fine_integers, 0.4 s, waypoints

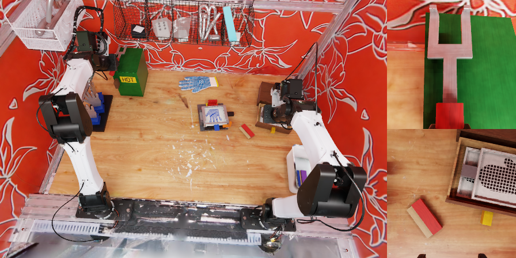R 366 -307 169, 50 0 -87, 1 -100 1, 40. L 582 361 192, 72 -13 -68, -5 -99 14, 20. Camera -118 -13 857, 50 1 -86, 6 -100 2
36565,-30695,16872,30315,132,8102,3982,58229,36066,19190,27519,219,11722,1987

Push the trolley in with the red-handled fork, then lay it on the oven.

36567,-30688,16857,30318,115,8087,3976,58333,35872,19285,27479,119,11818,0
